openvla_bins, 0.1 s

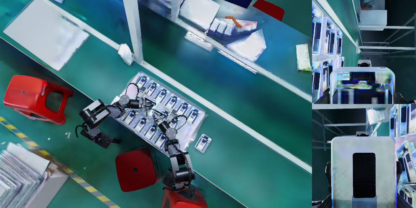R -14 48 1210, -58 -79 21, 0 26 97, 67. L -12 11 1219, 100 8 0, 2 -24 -97, 76. Camera 1317, 0 -22 -97

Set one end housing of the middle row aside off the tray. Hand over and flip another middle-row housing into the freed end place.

131 130 127 128 128 128 168 123 126 129 128 128 128 255
